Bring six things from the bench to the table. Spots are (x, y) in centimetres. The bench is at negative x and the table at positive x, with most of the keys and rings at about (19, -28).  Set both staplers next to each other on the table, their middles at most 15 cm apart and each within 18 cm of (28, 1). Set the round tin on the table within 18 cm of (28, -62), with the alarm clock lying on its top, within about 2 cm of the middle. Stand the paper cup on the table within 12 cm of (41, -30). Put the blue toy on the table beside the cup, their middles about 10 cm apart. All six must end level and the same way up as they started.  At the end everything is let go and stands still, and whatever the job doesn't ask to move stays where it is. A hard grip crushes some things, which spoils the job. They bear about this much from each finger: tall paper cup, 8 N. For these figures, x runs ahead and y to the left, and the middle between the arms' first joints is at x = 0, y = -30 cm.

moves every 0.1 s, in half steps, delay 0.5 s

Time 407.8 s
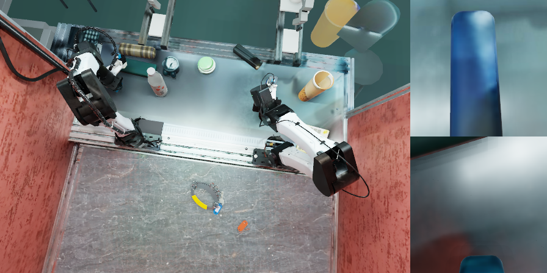C578 R403729358505600507588498453023 L569724338524577559596488476028

L502494502
hold
hold
hold
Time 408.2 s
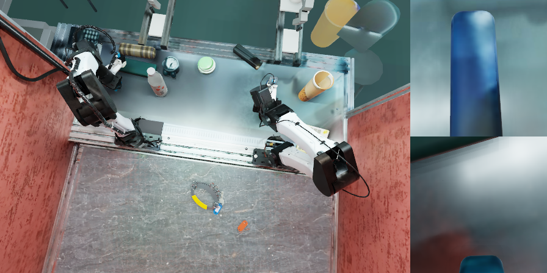C578 R403727359505600508588500453023 L569723338525577558596487475028

hold
R497494492500494500490 L491496497503498508490
R494486485500488500490 L483490495504496515490
R489478471500478500490 L473486486504490515490
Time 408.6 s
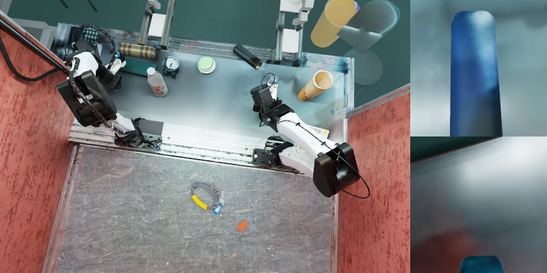C578 R403727359505600508588500453023 L569723338525577559596488475028

R488474461500472500490 L466490475500482514490
R488474449498464498490 L460496464495474509490
R490478437493458497490 L459500458491468506490
R492482426491454495490 L456504450490462502490
R493484420491450493490 L455508446488458498490
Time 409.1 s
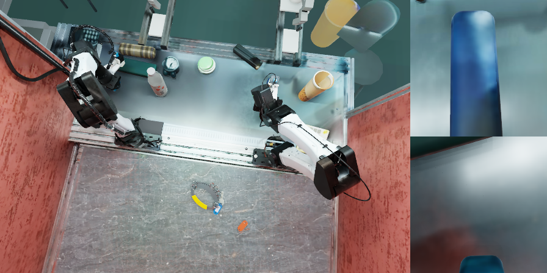C578 R401725357504599510590501456023 L568719338522575563596492475028

R493484416491448493490 L453508443489454496490
R493486414491446493490 L454512440487454496490
R496488412491446493490 L454512436489452496490
R498490409491446493490 L453512434489450494490
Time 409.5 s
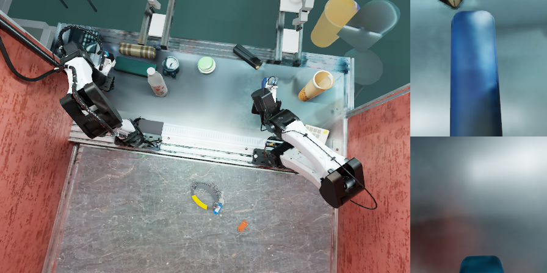C578 R397718351500599513597503474023 L562715334511574567599497487028

R500490409491446491490 L455512434489448494490
R502492409491446491490 L457512434489448494490
R504496410491448491490 L457510432489448494490
R506498410493448491490 L453508431491444493490
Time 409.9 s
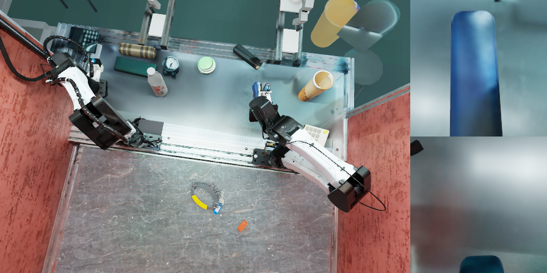C578 R393713340497599514600503501023 L554712327496574568600498509028

R506500412493450491490 L453504431491444495490
R506502412494450489490 L455498432493444497490
R507502416494452489490 L455494430494444499490
R509502418494452491490 L454490428496444499490
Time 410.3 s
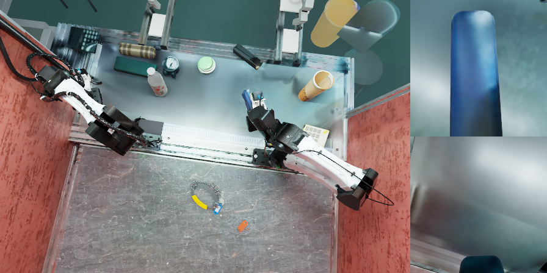C578 R391708326493599513595503530023 L547710318480574564594497533028

R510500422496456490490 L456488428496444499490
R510500422497456492490 L458490428496444499490
R510500423497456492490 L462490427496444499490
R511498425499458496490 L466492422496444501490
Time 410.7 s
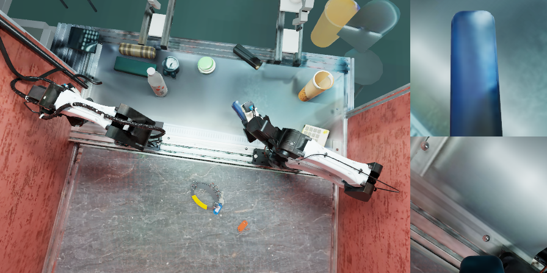C578 R389706312491599510581502558023 L541709308465575556582495557028

R514496425499458496490 L469492420496444501490
R516496425500458498490 L471494418496444501490
R521500428500460498490 L475494419494444499490
R523502430500460498490 L479494416494444501490
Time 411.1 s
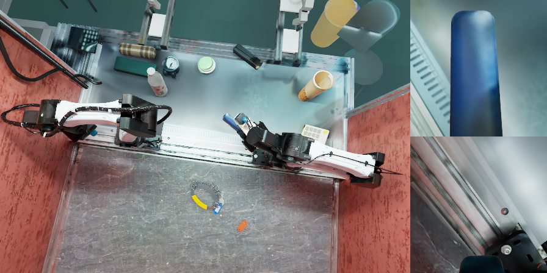C578 R390705298491599506561500579023 L535707298452576544563494578028

R530506431500460498490 L483496416494444501490
R532508432502460498490 L486496411496444501490
R534510432502460498490 L492500412496444501490
R536512432502460498490 L496500413496446501490
